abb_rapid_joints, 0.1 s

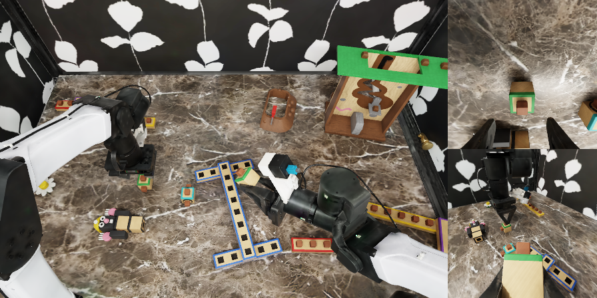R joints 35 71 22 36 -23 -4, 257 -42 174, 50 84 -22, 85 -52 -4, 31. L joints -14 107 77 -59 0 -14, 329 221 67, 1 0 -100, -1 -100 0, 56. Camera 1 5 712, 53 1 -85, 0 -100 -1
T_ROB_R: MoveAbsJ [35.2,71.2,21.7,35.6,-23.5,-4.0], vmax, fine, tool0;
T_ROB_R: g_MoveTo 30.8;
T_ROB_L: MoveAbsJ [-14.0,106.6,76.7,-59.5,-0.4,-13.8], vmax, fine, tool0;
T_ROB_L: g_MoveTo 55.8;

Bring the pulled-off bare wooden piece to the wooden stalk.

T_ROB_R: MoveAbsJ [34.8,71.2,21.6,35.6,-23.5,-4.1], vmax, fine, tool0;
T_ROB_R: g_MoveTo 0.0;
T_ROB_L: MoveAbsJ [-13.9,108.6,74.8,-55.3,-0.5,-14.1], vmax, fine, tool0;
T_ROB_L: g_MoveTo 56.8;
